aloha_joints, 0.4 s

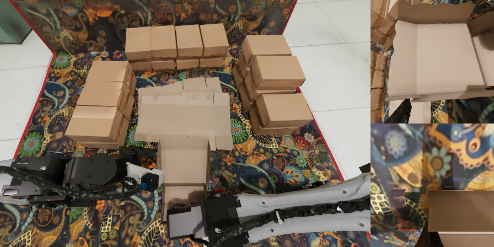R joints 99 109 76 -57 0 -82, -50 -61 51, 0 -1 -100, -1 100 -1, 2. L joints -83 59 30 -9 -18 33, 87 96 143, 39 -71 -59, -81 4 -59, 56. Camera -33 1 617, 45 1 -89, 1 -100 -1
[-1.455, 1.032, 0.526, -0.159, -0.311, 0.580, 0.60, 1.719, 1.906, 1.325, -1.001, 0.001, -1.435, 0.02]

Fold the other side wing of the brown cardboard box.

[-1.455, 1.027, 0.520, -0.134, -0.317, 0.572, 0.62, 1.719, 1.906, 1.325, -1.002, 0.001, -1.435, 0.00]
